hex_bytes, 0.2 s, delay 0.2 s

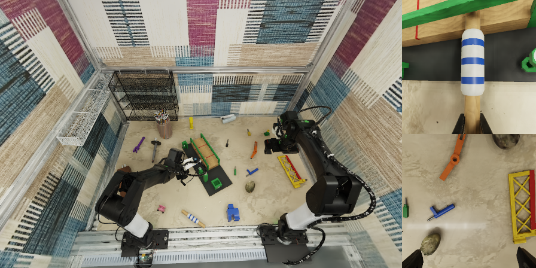R 362 700 449, 0 98 20, 100 0 3, 94. L -87 845 443, 33 80 50, 43 35 -83, 14. Camera 889, 0 78 63, 100 0 0

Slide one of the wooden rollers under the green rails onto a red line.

8008008008008008000007FE8067FF800800800FFF
